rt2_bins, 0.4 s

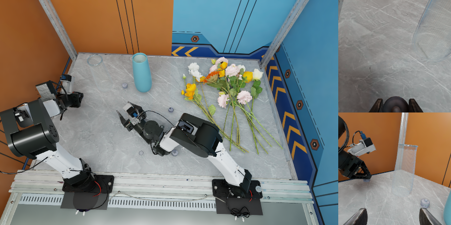R 296 182 125, 68 71 15, 70 -70 12, 59. L 397 431 67, 78 -11 -62, -10 -99 6, 29. Camera -139 -12 837, 51 0 -86, 3 -100 2

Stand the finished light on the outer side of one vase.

0 128 128 128 128 128 128 93 164 131 113 128 129 129 212
